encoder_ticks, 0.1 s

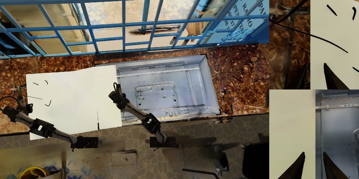R joints 50 123 94 -34 19 39, 372 49 81, 53 12 -84, 12 -99 -6, 46. L joints 67 136 111 -48 32 50, 288 754 53, 58 2 -82, 17 -98 10, 43. Camera 13 2 1656, 25 -5 -97, 0 -100 5
2618,3448,3121,1660,2268,2497,46,2806,3600,3312,1505,2407,2615,43

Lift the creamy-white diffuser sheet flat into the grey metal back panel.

2620,3458,3111,1698,2271,2498,47,2812,3591,3281,1517,2404,2622,43
